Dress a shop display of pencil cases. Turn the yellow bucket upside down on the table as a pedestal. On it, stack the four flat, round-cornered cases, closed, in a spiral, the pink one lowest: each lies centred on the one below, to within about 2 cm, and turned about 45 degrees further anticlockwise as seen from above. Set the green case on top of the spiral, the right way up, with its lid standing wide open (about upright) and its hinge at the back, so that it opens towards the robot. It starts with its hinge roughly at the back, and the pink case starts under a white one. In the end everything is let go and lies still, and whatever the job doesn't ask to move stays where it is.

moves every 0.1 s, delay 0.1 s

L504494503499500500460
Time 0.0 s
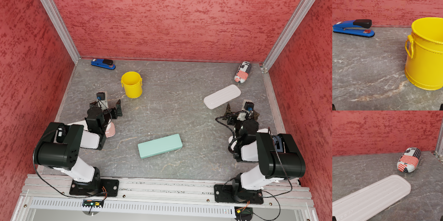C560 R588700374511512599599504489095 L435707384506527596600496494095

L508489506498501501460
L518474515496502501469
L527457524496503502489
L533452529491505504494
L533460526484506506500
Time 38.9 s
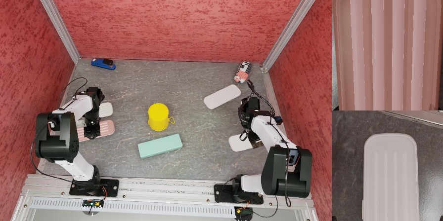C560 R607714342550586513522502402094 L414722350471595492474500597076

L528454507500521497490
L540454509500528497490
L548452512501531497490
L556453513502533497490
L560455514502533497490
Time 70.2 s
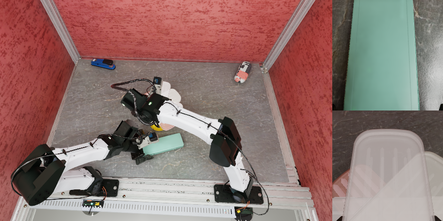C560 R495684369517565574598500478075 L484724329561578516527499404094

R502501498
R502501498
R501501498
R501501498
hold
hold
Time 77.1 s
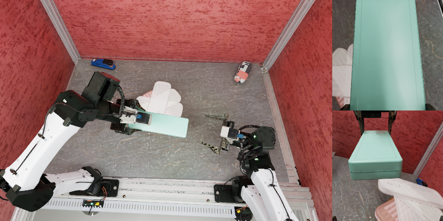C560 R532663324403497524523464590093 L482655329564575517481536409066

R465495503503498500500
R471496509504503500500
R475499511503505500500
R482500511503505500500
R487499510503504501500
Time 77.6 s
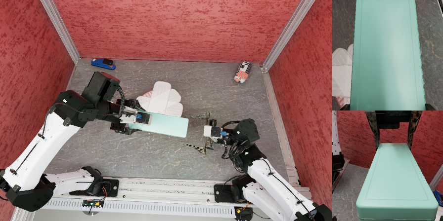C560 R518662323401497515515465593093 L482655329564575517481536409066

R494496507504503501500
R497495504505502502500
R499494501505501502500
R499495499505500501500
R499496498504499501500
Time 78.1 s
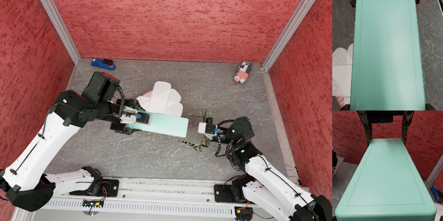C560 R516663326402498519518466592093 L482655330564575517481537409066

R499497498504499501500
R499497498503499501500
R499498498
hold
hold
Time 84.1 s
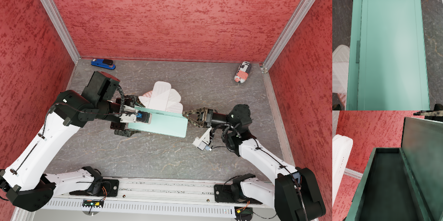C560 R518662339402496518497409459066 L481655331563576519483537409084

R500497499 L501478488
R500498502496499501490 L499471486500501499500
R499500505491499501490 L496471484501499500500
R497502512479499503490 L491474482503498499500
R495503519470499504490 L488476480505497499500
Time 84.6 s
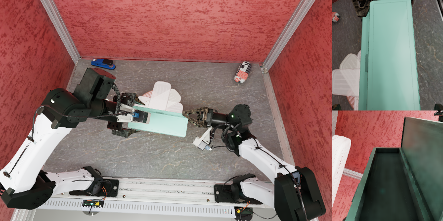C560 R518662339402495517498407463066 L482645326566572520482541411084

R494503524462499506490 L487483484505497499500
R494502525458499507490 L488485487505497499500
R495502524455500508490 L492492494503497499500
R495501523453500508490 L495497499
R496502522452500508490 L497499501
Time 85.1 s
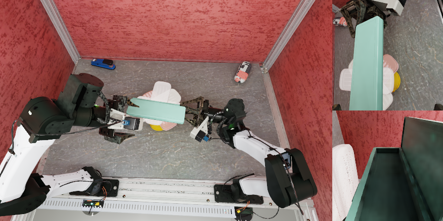C560 R515665347402496517505401509066 L479638320568569525485547413084

R496503523452500508490 L498500501
R497505523451500507490 L498500501
R497506521451500507490 L498500501
R497506519451500507490
R497507517451500507490
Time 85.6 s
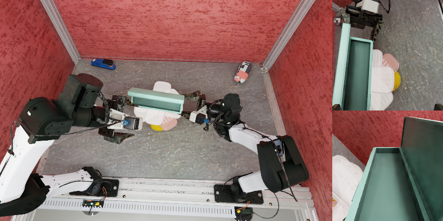C560 R514668354402497518514422562066 L478638321568569526485547413084

R498508516450500506490
R499508515450500506490
R499509512452500505490
R499511510452500504490
R499511508460500503490
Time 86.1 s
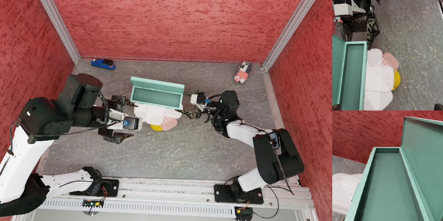C560 R513670358402499519518469593066 L478638321567569526486547413084

R500509506468500502490
R500507505479500501490
R500506505487500500490
R500504505492500500490
R500504505495501499490
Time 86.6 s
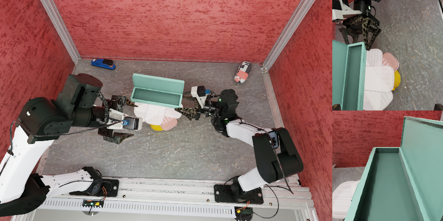C560 R513671359402501519519499598066 L478638321568569526486547413084

R500503504497501499490
R500503504
R500502503
R500501502
R500502502
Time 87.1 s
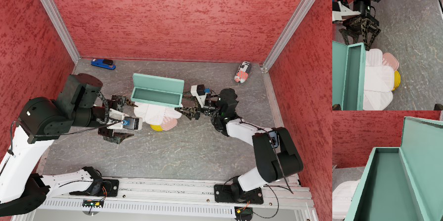C560 R513672360402502519519502598066 L478638321567569526486547413084

R500501501
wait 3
R500502499
R500504499
R500510498
R500514498501501500490
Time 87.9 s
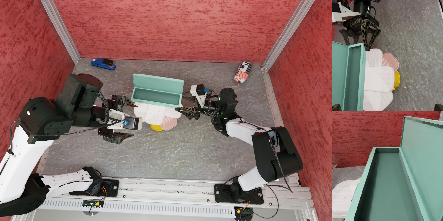C560 R513673360402502519519503598066 L478638321567569526486547413084

R500514497
R501514496
R501512496
R500512496
R500512496
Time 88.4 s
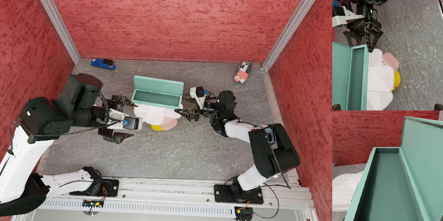C560 R513677360402502519519503598066 L478638321567569526486547413085

R500512496
R501511495
R501509495
R500507496
R500505496
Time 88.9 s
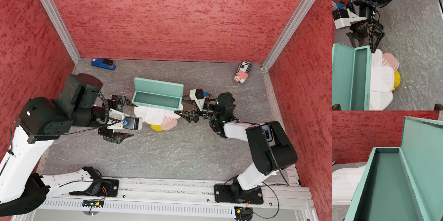C560 R513679360402502520520503598066 L478638321567569526486547413085

R500505496
R500504496
R500505496
R501504497
R501503498
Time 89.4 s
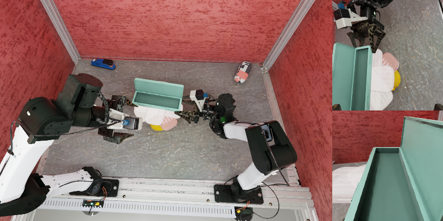C560 R513680360402502520520502598066 L478638321567569526486547413085

R500502499
R500502499
R500502499
hold
R500502499
R500502500
R500502500
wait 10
R500501499499500500529
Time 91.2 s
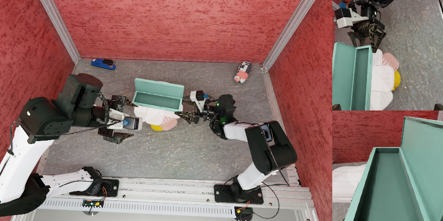C560 R513680360402501520520501598066 L478638321567569526486547413085

R500501500499500500529
R500501500499500500520
R500498500
R500496500
R500496500
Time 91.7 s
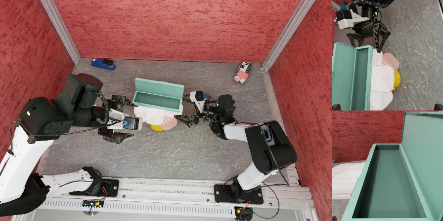C560 R513682359402503520521503598093 L478638321567569526486547413085

R503496500
R506495499
R514494497
R522493496
R531489493
R535485489503499501500
R536479487503497501500
R534475485502496501500
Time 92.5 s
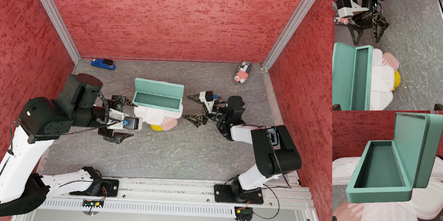C560 R524681359403503524524503597093 L478638321567569526486547413085

R525474487501496501500
R517475487499495500500
R508484490498496500500
R503489493498496500500
R501492497
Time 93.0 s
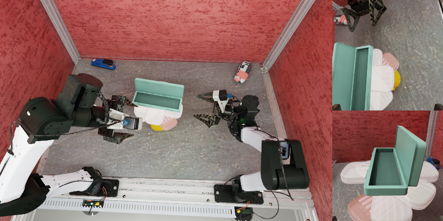C560 R533674356403502523523502597093 L478638321567569526486547413085

R500491498
R501491499
R501490500
R501491500
R500493500
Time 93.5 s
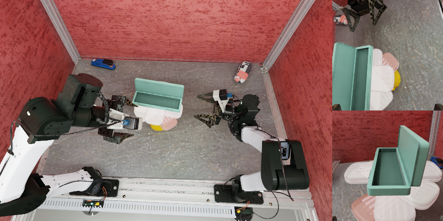C560 R533673355402502521521504598093 L478638321567569526486547413085

R500496499
hold
hold
hold
hold
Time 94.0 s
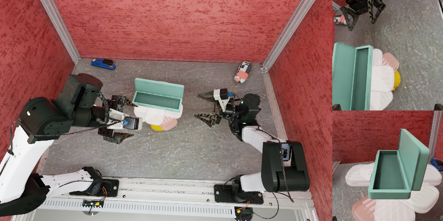C560 R533672355402501520520503598093 L478638321567569526486547413085

hold
hold
hold
hold
hold
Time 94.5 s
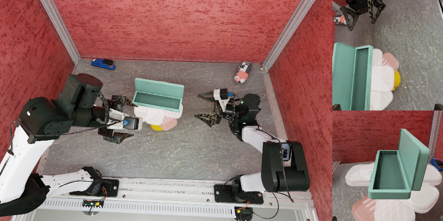C560 R533672355402501520520503598093 L478638321567569526486547413085

hold
hold
hold
hold
hold
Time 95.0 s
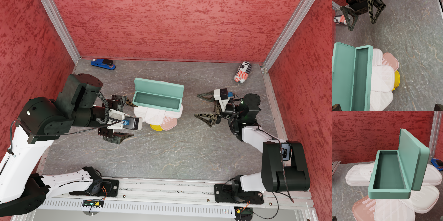C560 R533672355402501520520503598093 L478638321567569526486547413085

done
